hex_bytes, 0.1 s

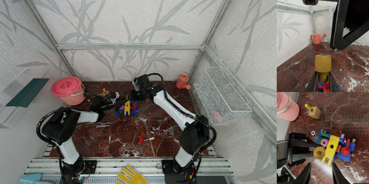R -46 574 426, -58 73 36, 81 47 34, 37. L -91 620 438, 93 -1 36, 36 7 -93, 16. Camera 797, 0 77 64, 100 0 0

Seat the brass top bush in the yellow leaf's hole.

80280381E8008008009A5800800800800800800FFA
